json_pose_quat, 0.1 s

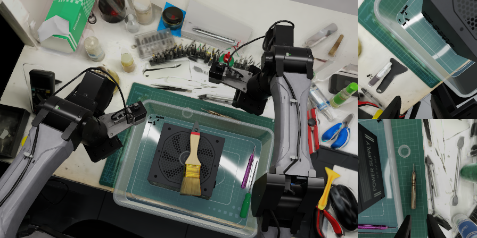R 457 -84 108, -4 34 -94, 99 -9 -7, 22. L 270 179 138, 11 -11 -99, -70 -71 0, 42. Camera 117 -30 963, 28 8 -96, 27 -96 0
{"right": {"position": [0.457, -0.084, 0.108], "rotation": [0.141, -0.730, -0.661, -0.103], "gripper": 0.022}, "left": {"position": [0.270, 0.179, 0.138], "rotation": [0.028, 0.923, -0.378, 0.072], "gripper": 0.042}}

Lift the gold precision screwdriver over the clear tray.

{"right": {"position": [0.458, -0.071, 0.095], "rotation": [0.140, -0.705, -0.688, -0.100], "gripper": 0.021}, "left": {"position": [0.253, 0.218, 0.134], "rotation": [0.027, 0.881, -0.469, 0.046], "gripper": 0.047}}
